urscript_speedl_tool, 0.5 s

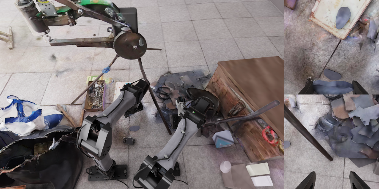R 168 739 319, -11 91 41, 99 8 9, 56. L -78 782 396, -19 97 15, 86 9 50, 61. Camera 901, -1 84 55, 100 2 0

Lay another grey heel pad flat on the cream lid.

speedl(in_tool([0.000, 0.000, 0.000, 0.00, 0.00, 0.00]), a=5) # right
rq_move(102) # right
speedl(in_tool([0.210, -0.014, 0.119, -0.18, 0.31, 0.76]), a=5) # left
rq_move(102) # left
